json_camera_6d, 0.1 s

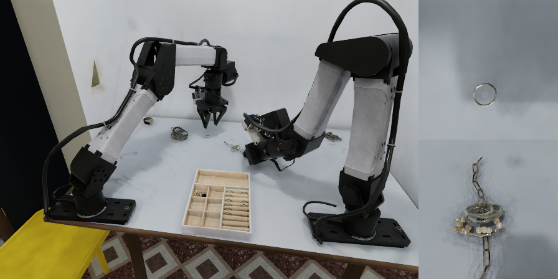R 125 48 835, -42 16 89, 86 -25 45, 3. L 5 -60 928, -6 84 54, 81 -28 51, 43. Camera 467, 0 -87 -49
{"right": {"position": [0.125, 0.048, 0.835], "rotation": [-0.291, -0.956, 0.032, 0.858, -0.246, 0.450], "gripper": 0.003}, "left": {"position": [0.005, -0.060, 0.928], "rotation": [-0.581, -0.466, 0.667, 0.812, -0.277, 0.514], "gripper": 0.043}}

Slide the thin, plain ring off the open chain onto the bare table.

{"right": {"position": [0.123, 0.050, 0.834], "rotation": [-0.295, -0.955, 0.036, 0.855, -0.247, 0.457], "gripper": 0.000}, "left": {"position": [0.048, -0.041, 0.897], "rotation": [-0.546, -0.343, 0.764, 0.837, -0.257, 0.483], "gripper": 0.044}}
